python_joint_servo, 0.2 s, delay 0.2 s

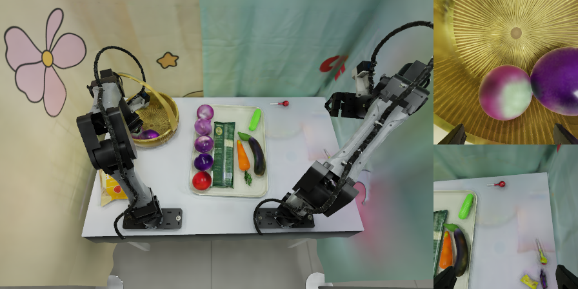R joints -44 77 98 -84 -29 -35, 251 -358 332, 61 7 -79, 0 -100 -9, 93. L joints 19 102 78 -58 2 60, 339 340 103, 14 1 -99, -66 -75 -10, 81. Camera -199 30 902, 49 -2 -87, -1 -100 2
right.servo_j([-0.766, 1.350, 1.705, -1.465, -0.498, -0.609])
right.gripper.move(0.093)
left.servo_j([0.330, 1.783, 1.356, -1.007, 0.029, 1.055])
left.gripper.move(0.081)

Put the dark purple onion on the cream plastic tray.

left.servo_j([0.323, 1.782, 1.360, -1.022, 0.036, 1.054])
left.gripper.move(0.082)
